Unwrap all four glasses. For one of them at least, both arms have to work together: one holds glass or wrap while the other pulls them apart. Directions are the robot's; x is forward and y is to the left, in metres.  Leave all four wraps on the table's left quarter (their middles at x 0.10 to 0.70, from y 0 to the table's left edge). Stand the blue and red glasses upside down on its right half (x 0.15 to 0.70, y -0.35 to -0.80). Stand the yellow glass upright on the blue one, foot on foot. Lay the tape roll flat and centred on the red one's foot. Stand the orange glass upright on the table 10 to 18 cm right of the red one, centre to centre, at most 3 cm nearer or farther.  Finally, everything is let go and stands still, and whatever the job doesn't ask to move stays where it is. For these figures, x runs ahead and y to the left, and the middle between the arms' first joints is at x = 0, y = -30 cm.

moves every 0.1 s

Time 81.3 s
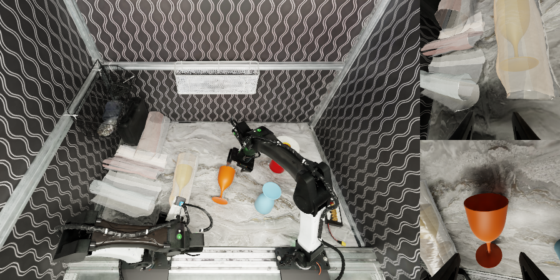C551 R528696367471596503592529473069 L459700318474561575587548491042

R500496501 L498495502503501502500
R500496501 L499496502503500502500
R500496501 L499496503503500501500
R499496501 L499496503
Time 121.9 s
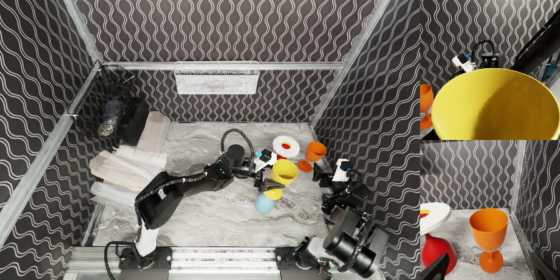C551 R627683365503510600600502497095 L568656335597498475475497403077

L500503502499499501520
L500503502499499501520
L500503502499499501518
L500503502
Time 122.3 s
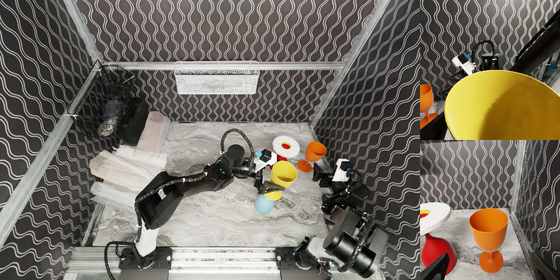C551 R627683365503510600600502497095 L568656335597498475475497403095

L500503502
L500503501
L501503501
L500503501
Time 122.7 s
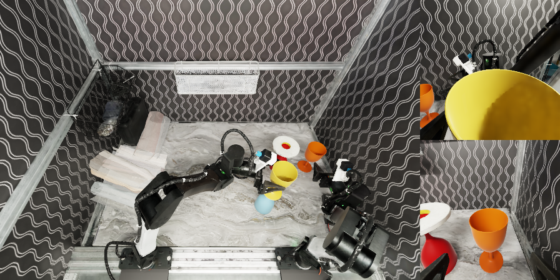C551 R627683365503510600600502497095 L568656335597498476476497403095

L489502504
L478502506
L467499507
L459486508
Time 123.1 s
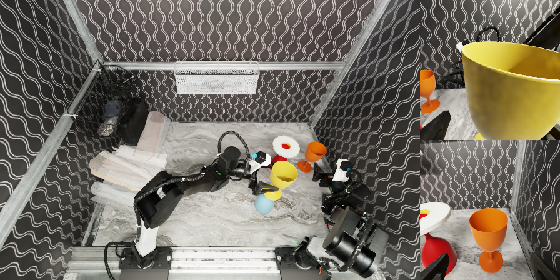C551 R627683365503510600600502497095 L562664338598502478479491403095

L455464506504502495500
L454450502505503494500
L453446500505504495500
L453450500503504497500
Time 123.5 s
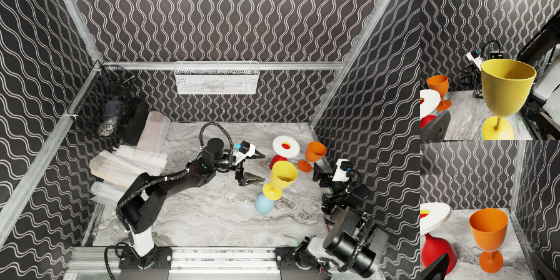C551 R627683365503510600600502497095 L549652343598498480480496402095

L467468496501505499500
L481484493499505501500
L493494491498505502500
L495496492498504502500
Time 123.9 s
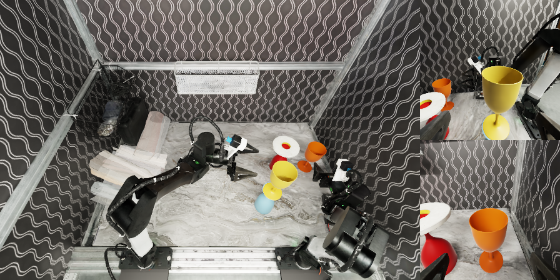C551 R627683365503510600600502497095 L543648344598497479478496402095

L496494492499503501500
L497493492
L497492493
L496492493
L496492494
L496492493
L496492493
L496492493
L496492493
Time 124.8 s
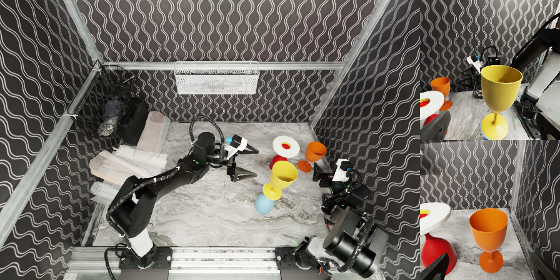C551 R627683365503510600600502497095 L543648344598498478478495403095

L496492493
L497492493
L497492495
L498494497
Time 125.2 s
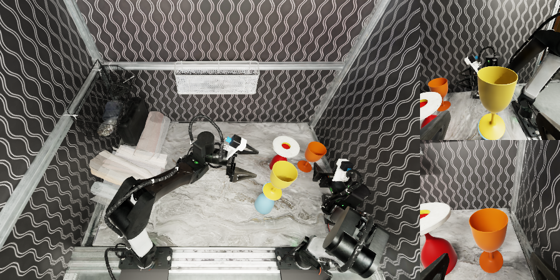C551 R627683365503510600600502497095 L543647342597498477476495403095

L499497499
L500497499
L500497499
L500497499
